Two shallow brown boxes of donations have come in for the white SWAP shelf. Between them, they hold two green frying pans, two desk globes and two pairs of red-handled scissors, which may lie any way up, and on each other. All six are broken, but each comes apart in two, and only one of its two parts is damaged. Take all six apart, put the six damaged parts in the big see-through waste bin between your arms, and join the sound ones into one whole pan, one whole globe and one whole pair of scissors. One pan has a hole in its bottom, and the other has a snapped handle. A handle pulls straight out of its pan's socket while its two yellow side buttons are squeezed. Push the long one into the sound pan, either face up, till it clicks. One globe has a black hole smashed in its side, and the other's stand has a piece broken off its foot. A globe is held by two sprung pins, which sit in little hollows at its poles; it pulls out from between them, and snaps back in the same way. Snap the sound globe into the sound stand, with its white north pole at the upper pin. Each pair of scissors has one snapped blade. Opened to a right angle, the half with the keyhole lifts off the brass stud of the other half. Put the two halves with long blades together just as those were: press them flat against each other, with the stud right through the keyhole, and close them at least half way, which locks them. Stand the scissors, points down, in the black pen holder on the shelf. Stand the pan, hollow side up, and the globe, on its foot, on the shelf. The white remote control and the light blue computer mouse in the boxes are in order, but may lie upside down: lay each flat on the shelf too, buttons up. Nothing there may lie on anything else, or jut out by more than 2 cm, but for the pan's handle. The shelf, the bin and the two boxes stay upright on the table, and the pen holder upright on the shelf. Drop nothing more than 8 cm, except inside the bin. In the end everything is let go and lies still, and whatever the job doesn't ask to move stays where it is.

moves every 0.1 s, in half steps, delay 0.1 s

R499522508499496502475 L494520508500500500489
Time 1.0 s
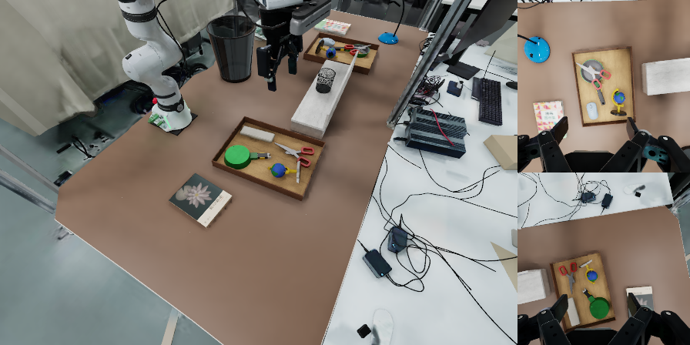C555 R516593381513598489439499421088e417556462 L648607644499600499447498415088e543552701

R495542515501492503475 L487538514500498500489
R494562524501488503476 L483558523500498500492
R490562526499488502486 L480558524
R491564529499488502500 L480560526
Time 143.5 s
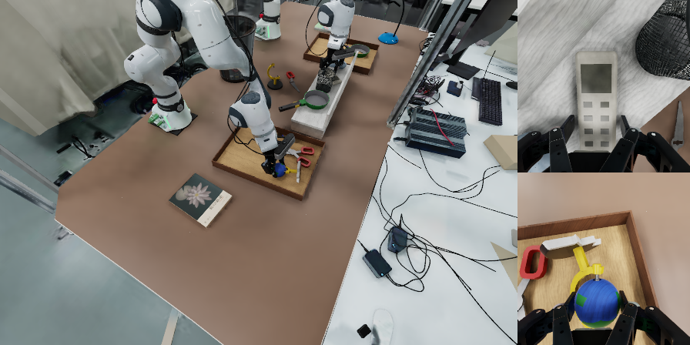C555 R521711396532593479445500416065e439570454 L599700559500600500406500467071e538582649

R500500500500500500460
hold
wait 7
R501478503 L497476501
R501454503 L496454500
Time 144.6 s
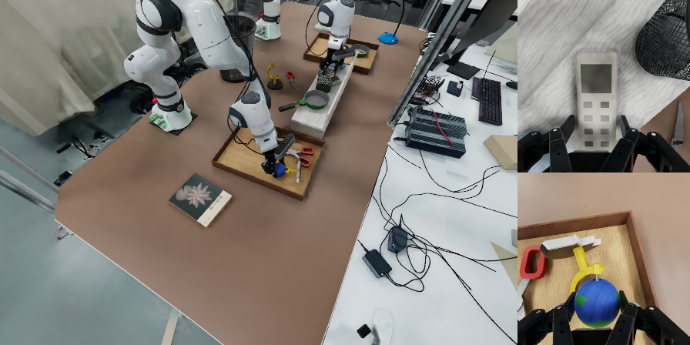C555 R521711396532592479445500416064e438570454 L599700559500600500406500467071e538581649

R502428521507506499490 L481426503497508501500
R499420537512510497490 L468416503497514501500
R502434549515512496490 L454430505495520502500
R504448554515512496490 L452446505495522502500
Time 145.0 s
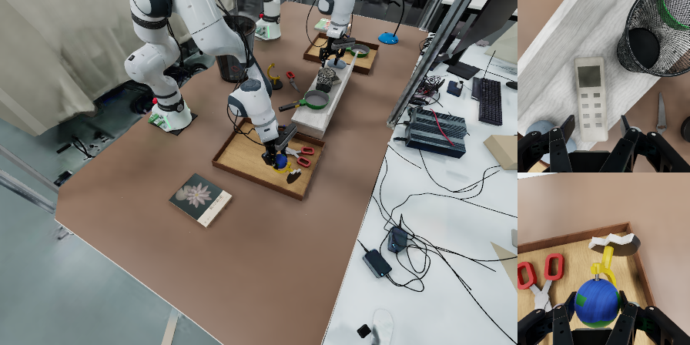C555 R522698400533593483441506419064e432563460 L595685558499600498403498474071e536575655

R506458560517514497490 L452456505493522501500
R507454558518514495490 L451454502493522501500
R505452557518514495490 L446450502493524501500
R503454556520514496490 L450452504493524501500
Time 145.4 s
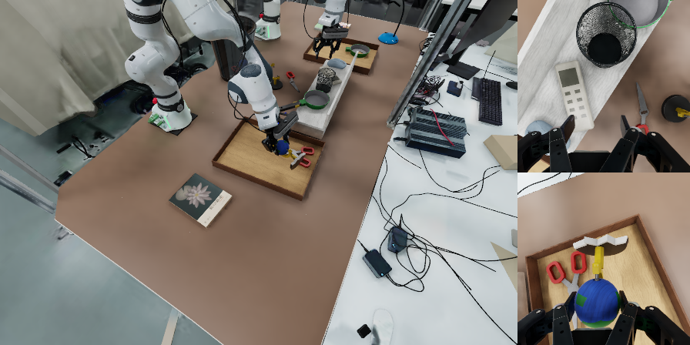C555 R524689411534593491434517427064e425558465 L585675558497600493401496491071e533567662

R504456559519516497490 L452452505493522501500
R506454560519516497490 L450452504491522500500
R505456562519514497490 L448450503492522499500
R503458561519514497490 L450452504492522499500
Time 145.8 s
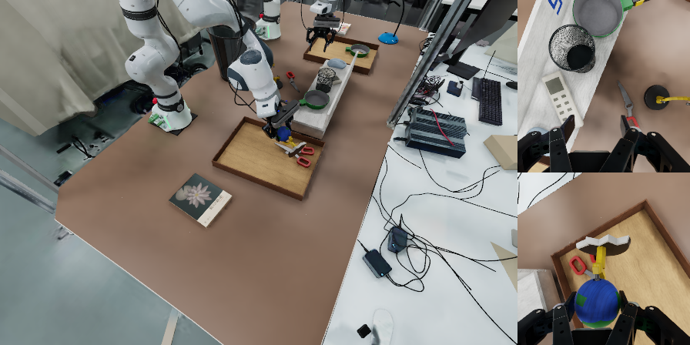C555 R526680423536593499426527438064e419554470 L574665557494599488400495508071e531561670

R505462562519516497490 L451452502492522499500
R506464564518516499490 L451452502492524499500
R507468567520514500490 L450454504492524499500
R506466564520514500490 L450452504492522499500
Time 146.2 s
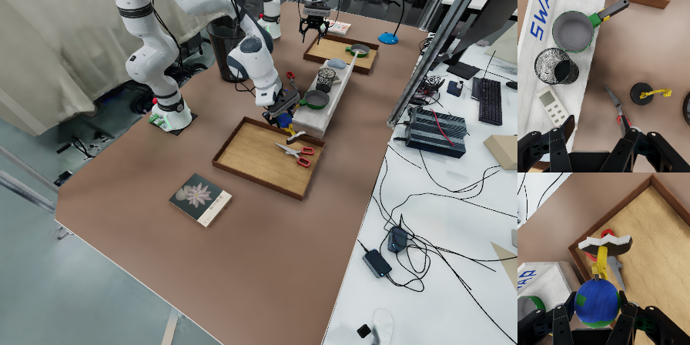C555 R527673436537593507420536451064e413552474 L564654557492598483403497525071e529557677

R507470567520514500490 L454454505492520499500
R506472569520516500490 L454456504493520497500
R505478571520516500490 L459464503495518498500
R506478569520514500490 L466468502495516498500
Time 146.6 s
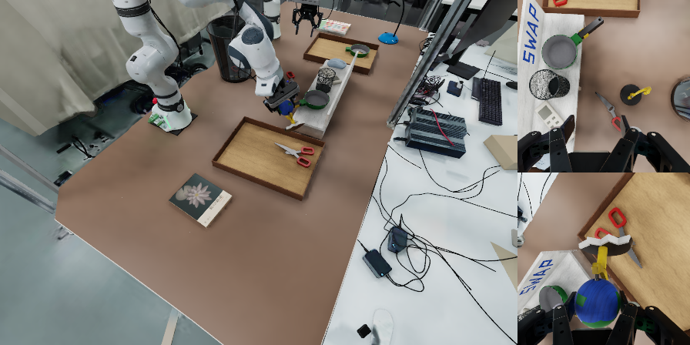C555 R529668449538591516415541466064e410551477 L554645557491597478408500540071e527554684

R506480569520514500490 L471482500495514498500
R508482570519514502490 L472494498495512498500
R507486571519514502490 L480514495496506498500
R506488573519514502490 L491522496
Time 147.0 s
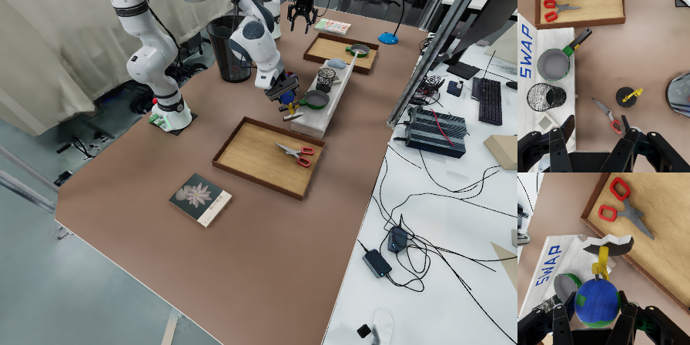C555 R531665463539589525412544481064e407550479 L548642556490596475412503548071e526553686

R505490571519514502490 L498514499
R505490571518514504490 L498504499
R507488571518512504490
R508488570520512505490
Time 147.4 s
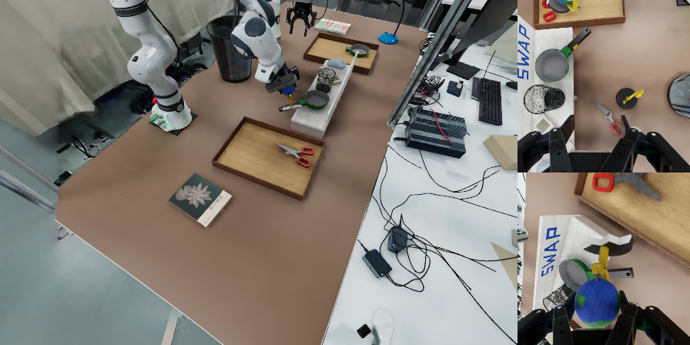C555 R533664477540586532410543496064e407550481 L547645555490596475412503548071e526553685

R508488570520514505490
R508490570520514505490
R511492573520512505490
R512492571520512505490
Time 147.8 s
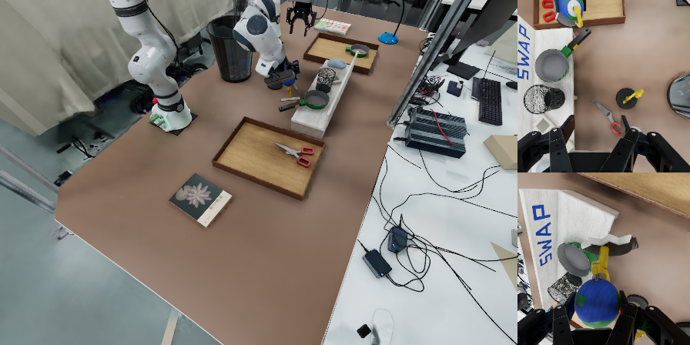C555 R534662492540582541409539511064e407550483 L547644555490596475412503548071e526553686

R511490569519512506490
R510490570519512506490
R509490572519512506490
R512492571519512506490
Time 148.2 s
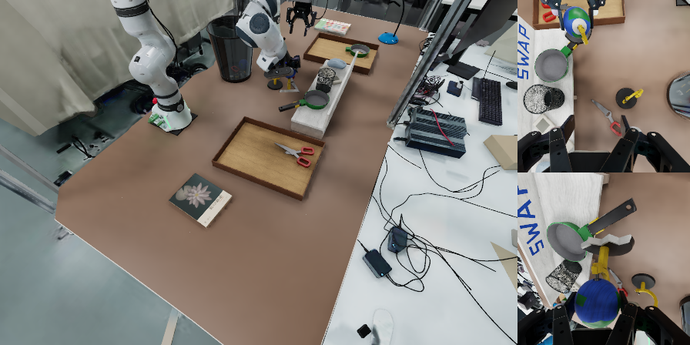C555 R536661506540578548408532524064e409551484 L547644555490596475412503548071e526553686

R511492569518512508490
R513490569518512508490
R510490570518510508490
R510490570518510508490
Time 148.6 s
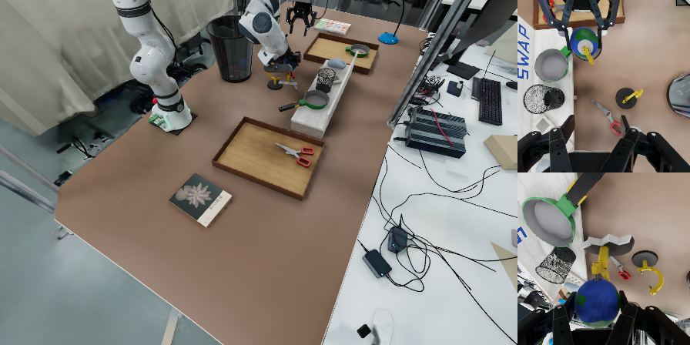C555 R538660521539574555409522536064e412551485 L547644556490596475412503548071e526553686

R510490566518510508490
R510490560516510507490
R507494538511506505490
R506496531509504504490
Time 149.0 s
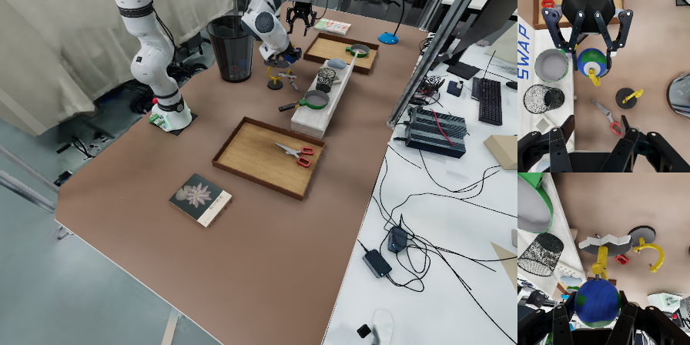C555 R540658533539569561411512544064e415552486 L547644556490596475412503548071e526553686

R506494531509504504490
R505494533507504503490
R504494526505504502490
R503494519505504502490
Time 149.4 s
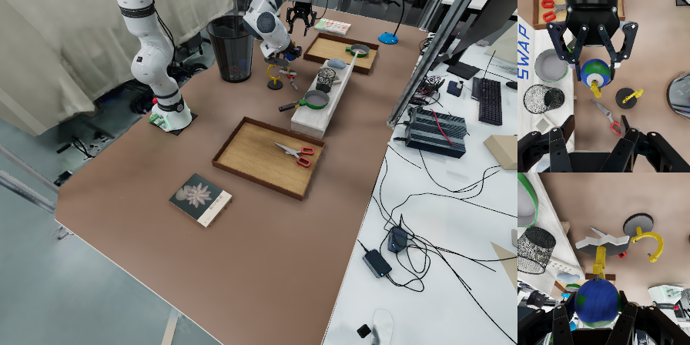C555 R541658539539567563412507547064e417553487 L547644556490596475412503548071e526553686

R503494519507502503490
R503496519
R502494516504502500490
R502494516504502500490
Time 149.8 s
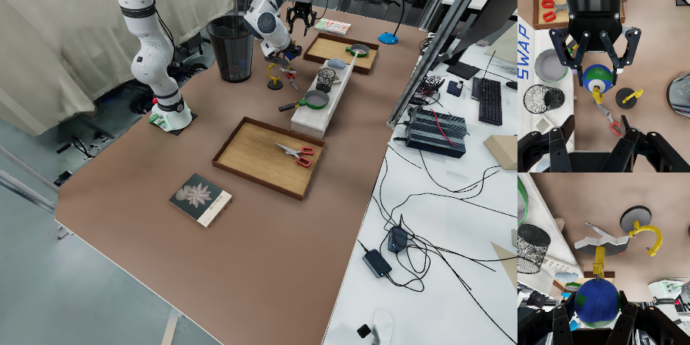C555 R541658542538566565412504548064e418553487 L547644556490596475412503548071e526553686

R501494518505502502490
R502496514
R503496508
R501496503
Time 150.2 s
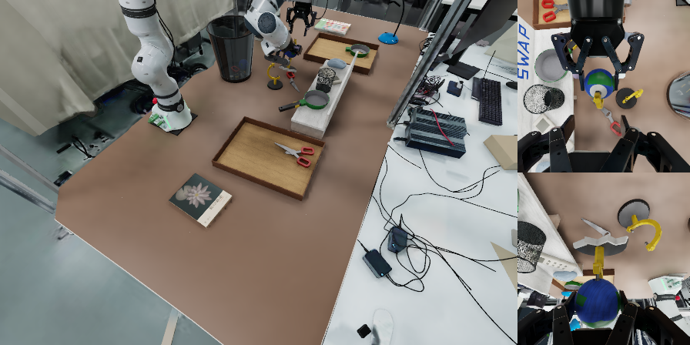C555 R541657544538565566413501549064e419554487 L547644556490596475412503548071e526553686

hold
hold
hold
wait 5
L500516496500502504461
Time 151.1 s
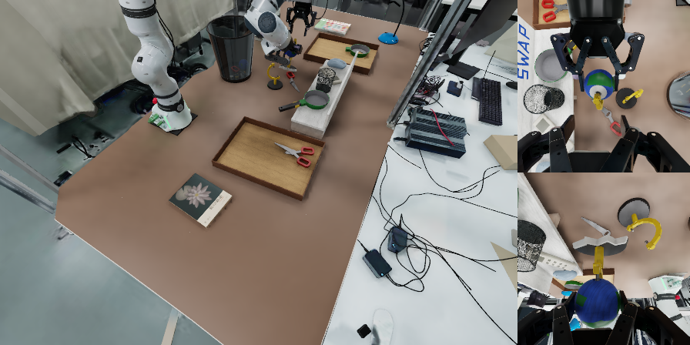C555 R542657545538564566413501549064e419554487 L547644555490596475412503548071e526553685

L497534492501502507461
L497548488500500509464
L494544484499500506474
L496522489498500504484
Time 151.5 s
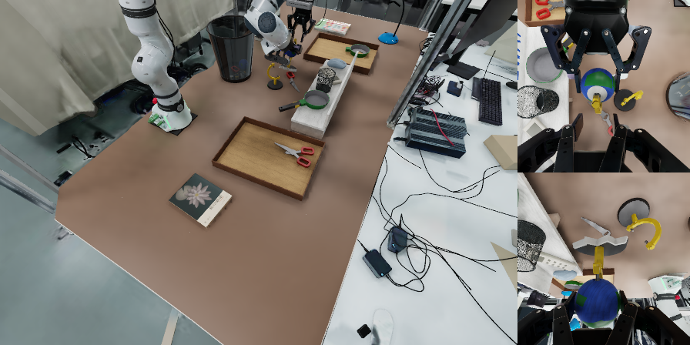C555 R541657545538564566413501549064e419553487 L547651554485596475413499549043e526555682

L499518493499500502494
L497520492
L497524492
L497520492
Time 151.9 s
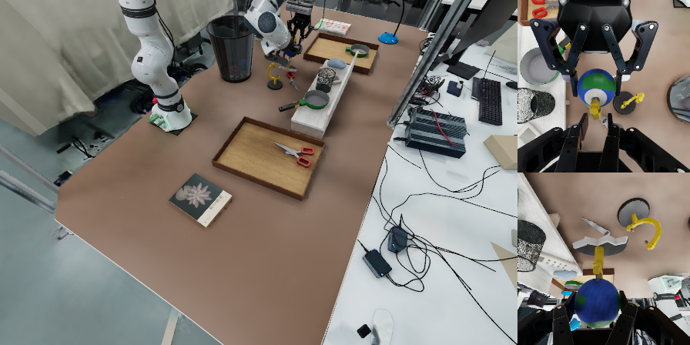C555 R541657545538564566413501549064e419553487 L546656553484595475413498549032e526556680

L498512495
L498514495
L500514496
L498512495
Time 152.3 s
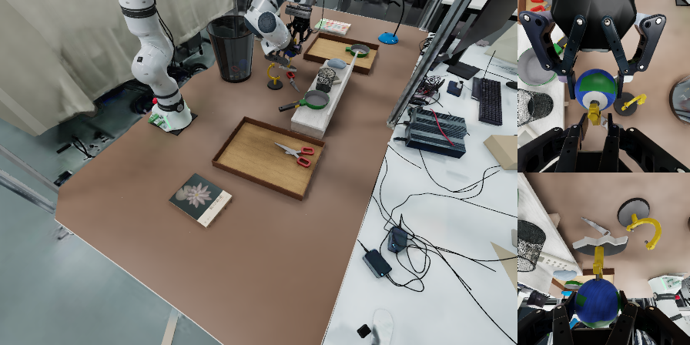C555 R541657545538564566413501549064e419553487 L545658552484595475413498549032e526556678

L498512495
L498514495
L500510496
L500502496
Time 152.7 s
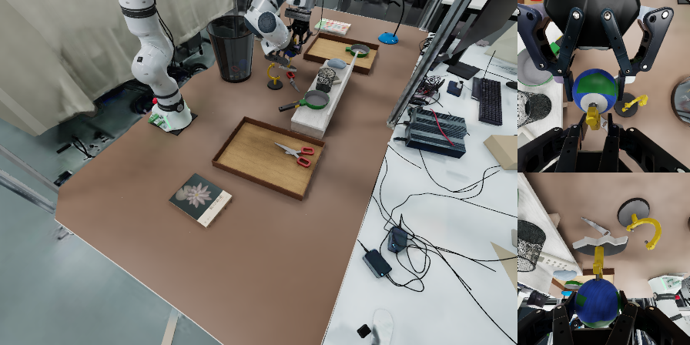C555 R541657545538564566413501549064e419553487 L545661552484595475413498549032e526557677

hold
hold
hold
L500500500502500501468
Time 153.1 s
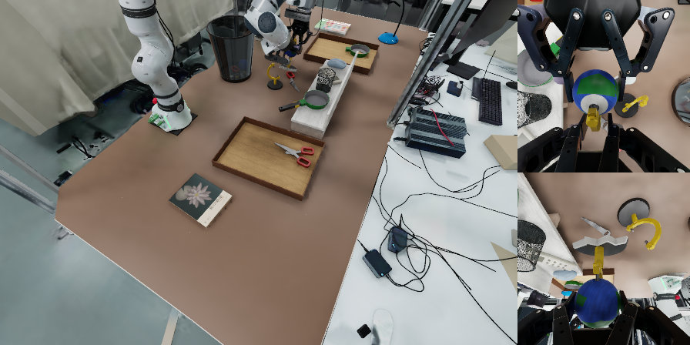C555 R541657545538564566413501549064e419553487 L545661551484595475413498549032e526557677

L500500500502500501468
L501500498500500500472
L501502498500500500481
L500502500500500500490
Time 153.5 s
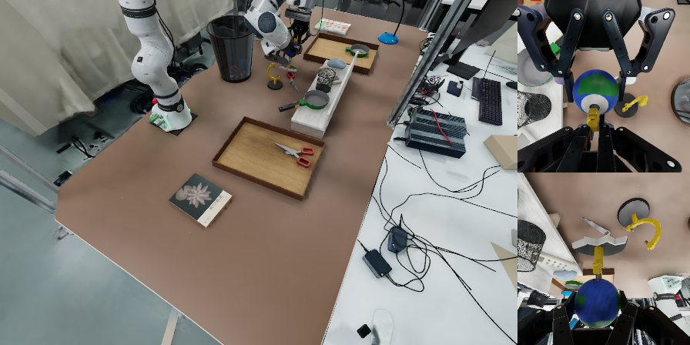C555 R541657545538564566413501549064e418553487 L545661551483595475413498549010e526557677

L500502500500500500491
L500500500500500500491
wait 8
R496496494
R494490489
R490484482
R488482479 L503504503
R487480475 L506506507
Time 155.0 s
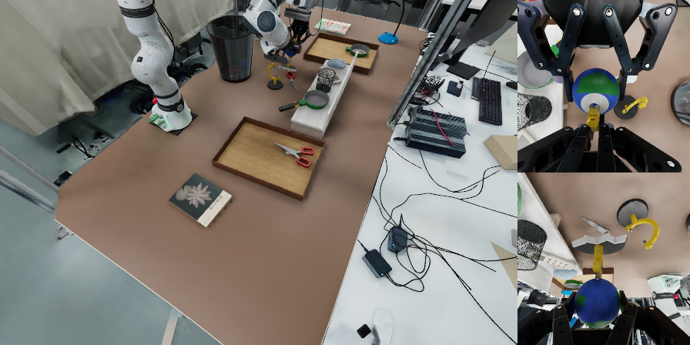C555 R540655543538564566413502549064e416553487 L544660550483595474413498549009e526557676

R486478472 L506506507
R487482481 L497496497
R486490483 L498496499
R492498490
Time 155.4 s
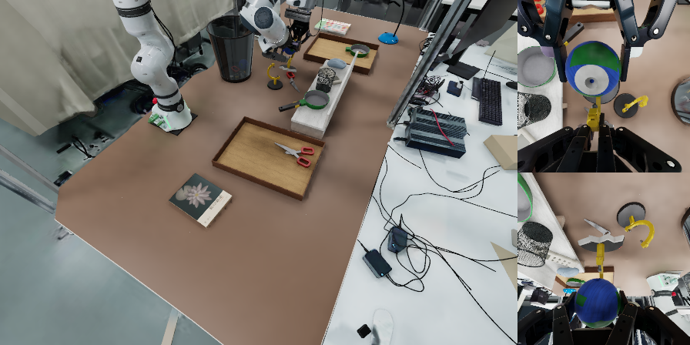C555 R538650539539564566413502549064e411551487 L545661551483595475413497549009e526557676

R495502496
R499506497
R501506498
R501506498
R501506498
hold
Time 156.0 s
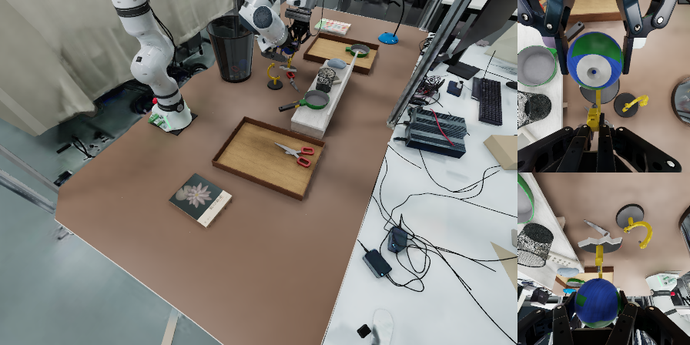C555 R538650538538564566413501549064e410551487 L545661551483595475413497549009e526557677

hold
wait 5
R491488487 L499490517502498501491
R484478473 L498480534504494502491
R472474455 L481460537507490503491
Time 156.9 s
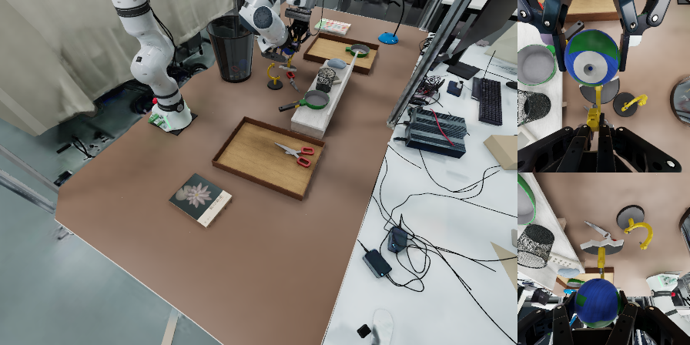C555 R537649536539564566413502549064e409551487 L545660553483596476412497548009e526556678

R464480449 L465450528508488506491
R463494446 L453448521511488505491
R465496447 L458450520511488505491
R466498445 L461448522511488505491
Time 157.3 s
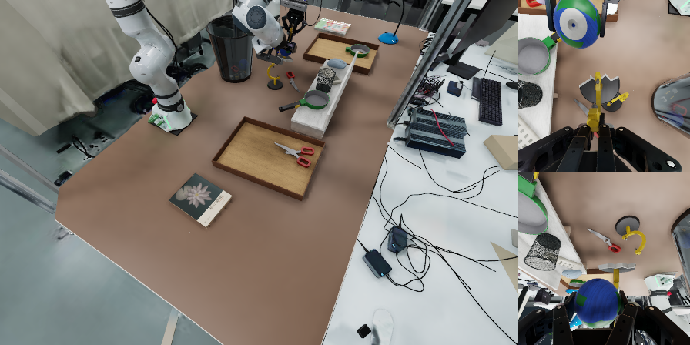C555 R531646526539565566413501550064e401549487 L538650559482596480409491540009e525553686

R466496445 L460446521511488505491
R468496450 L460448521511486505491
R470496456 L458448520511486505491
R475498462 L460448521511488505491
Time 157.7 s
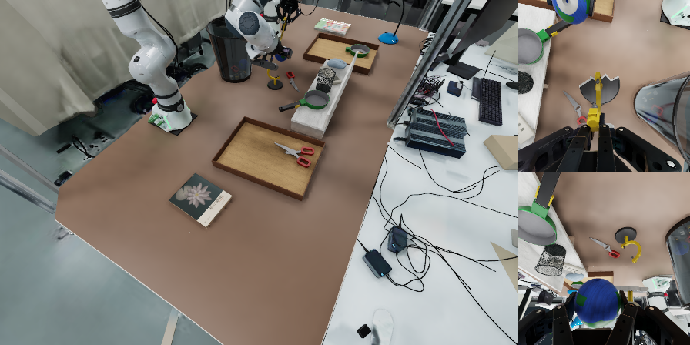C555 R526646516539565566413501550064e396549486 L530640563480597485406485531009e524552690

R476498465 L460448521512488503491
R480498471 L458448520510488502491
R480498476 L455450521510486502491
R483498479 L452454524511486505491
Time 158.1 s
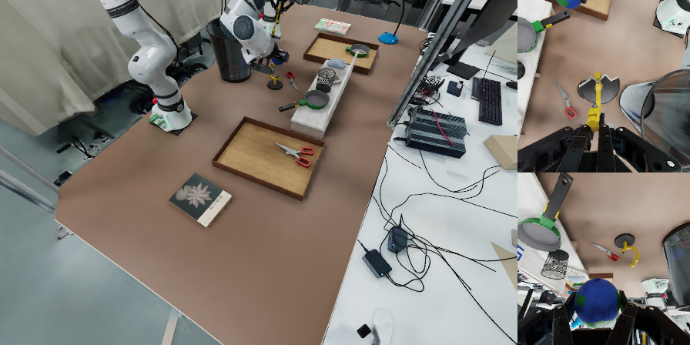C555 R522646508539565566413501549064e392549486 L520628568478597491404480519009e523551694

R484496482 L452456524511486505491
R490496489 L447464524512486503491
R495498498 L442466526512486503491
L438474529514488504491
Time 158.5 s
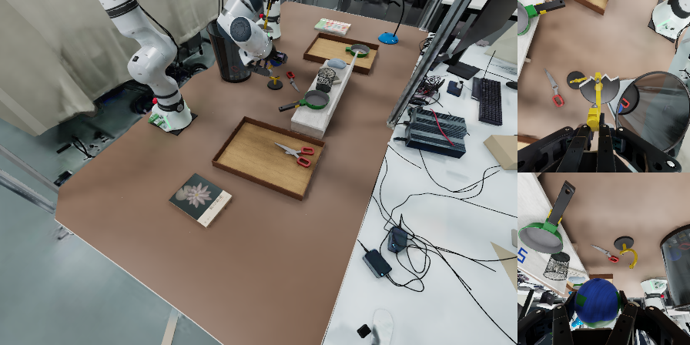C555 R520645504539565566413501549064e391549486 L510620574476597497403477507009e522550697

L441478528512486503491
L438486529511486505491
L436490530511486505491
L435496532512488503491
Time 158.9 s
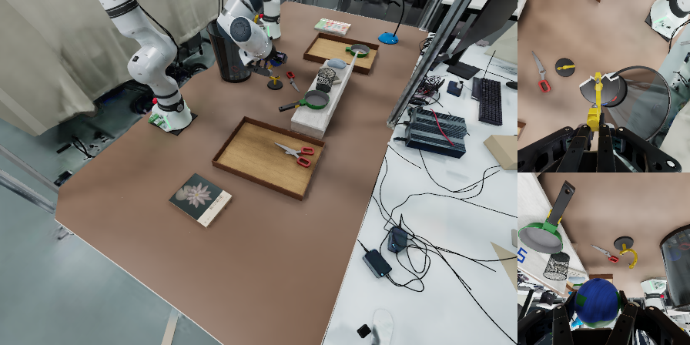C555 R520645504538565566413501549064e391549486 L497616580474597502403475495009e521550699

L436498530512488503491
L433498531512488503491
L437500533512486503491
L438506531510486502491
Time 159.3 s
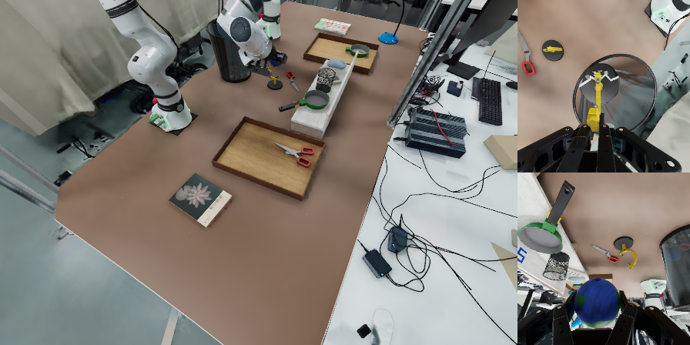C555 R520645505538564566413501549064e391549486 L484616587473596508405474484009e519549700

L436512530510488502491
L441526528513488501491
L445536525513486501491
L454550519510488502491
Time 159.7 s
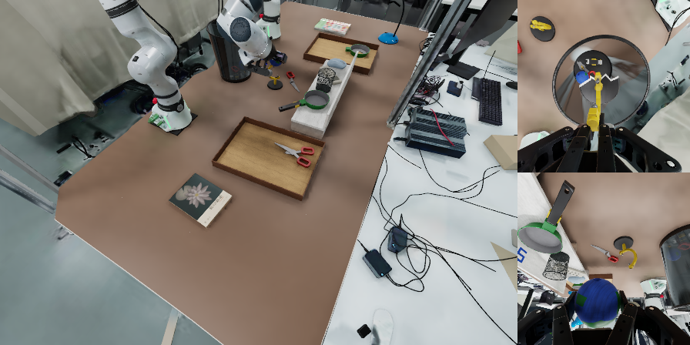C555 R520645505538564566413501549064e391549486 L472619594471595514407476473009e518549701

L463558514505492502491
L480564506504496502491
L489568500
L495570498
